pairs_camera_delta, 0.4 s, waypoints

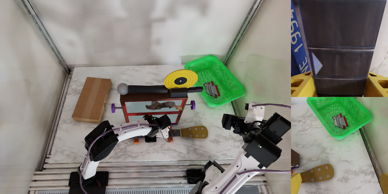R 388 90 694, 14 -30 94, 98 15 -10, 93. L 29 217 988, -1 33 94, 2 94 -33, 46. Camera 986, -1 -52 -85

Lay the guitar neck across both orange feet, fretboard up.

R: position x=+0 y=+0 z=+0 rotation rx=-0.1 ry=-0.1 rz=+0.0 grip=+1 | L: position x=+0 y=+1 z=-2 rotation rx=-0.4 ry=+0.1 rz=+0.0 grip=+15
